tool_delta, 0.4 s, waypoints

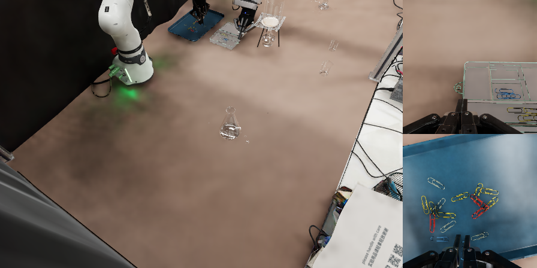R -63 854 1362, 0 100 2, 76 -2 65, 7. L 148 872 1221, -35 77 -53, -83 0 55, 2. Camera 900, -6 82 56, 100 7 0

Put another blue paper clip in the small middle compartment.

R482490487502498498499 L500500500500500500498
